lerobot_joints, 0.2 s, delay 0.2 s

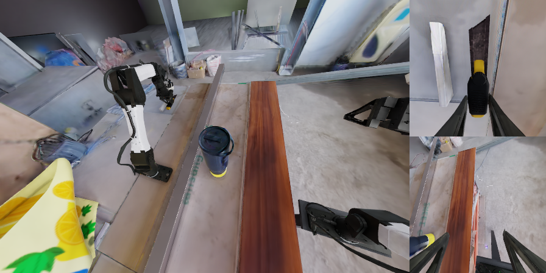R joints 13 55 70 -66 -4 15, 234 -318 269, 62 22 -75, 7 -97 -22, 91. L joints 15 133 115 -66 1 12, 463 509 48, 11 2 -99, 6 -100 -2, 32. Camera -82 3 551, 51 27 -82, 29 -95 -13
{"right_j1.pos": 12.9, "right_j2.pos": 54.6, "right_j3.pos": 70.4, "right_j4.pos": -65.6, "right_j5.pos": -3.6, "right_j6.pos": 14.9, "right_grip.pos": 99, "left_j1.pos": 15.3, "left_j2.pos": 133.1, "left_j3.pos": 115.4, "left_j4.pos": -66.3, "left_j5.pos": 1.1, "left_j6.pos": 11.9, "left_grip.pos": 35}

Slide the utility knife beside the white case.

{"right_j1.pos": 12.9, "right_j2.pos": 54.6, "right_j3.pos": 70.4, "right_j4.pos": -65.6, "right_j5.pos": -3.6, "right_j6.pos": 14.9, "right_grip.pos": 100, "left_j1.pos": 15.5, "left_j2.pos": 136.7, "left_j3.pos": 113.4, "left_j4.pos": -64.5, "left_j5.pos": 1.3, "left_j6.pos": 12.1, "left_grip.pos": 0}
